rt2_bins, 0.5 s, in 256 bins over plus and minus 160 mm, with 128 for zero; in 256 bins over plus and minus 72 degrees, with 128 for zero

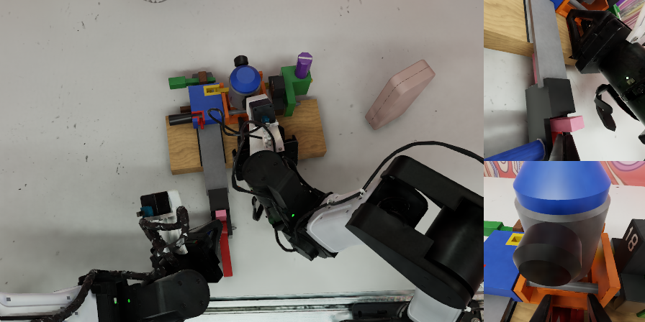R 327 -57 45, 90 21 -37, 23 -97 1, 31. L 151 6 54, 70 -52 -49, -8 -74 67, 0. Camera 0 0 854, 31 -5 -95, -3 -100 4

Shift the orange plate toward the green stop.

0 128 126 128 128 128 128 117 127 128 128 128 128 128 255
